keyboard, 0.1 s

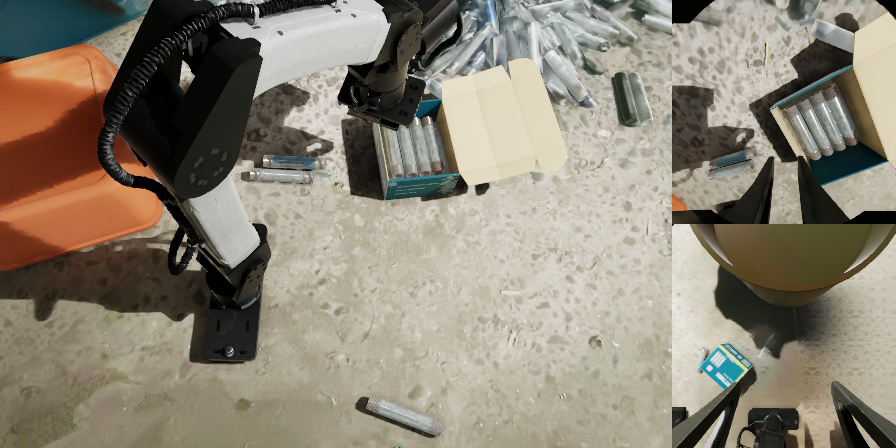R 124 442 -277, 44 90 -1, -2 0 -100, 94. L 64 645 466, 5 97 23, 93 4 -37, 25. Camera 750, 0 91 42, 100 0 0

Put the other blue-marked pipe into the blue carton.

L> a9 f2 e4 x1
